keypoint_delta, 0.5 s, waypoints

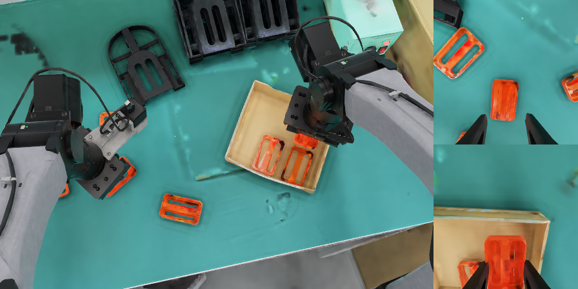R 163 772 278, 1 99 12, 94 3 -34, 39. L -174 758 204, 18 97 17, 75 -2 -67, 45. Camera 822, 0 95 30, 100 0 0

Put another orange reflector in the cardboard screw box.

R499503499520499503500497509 L496513498501499503515497505
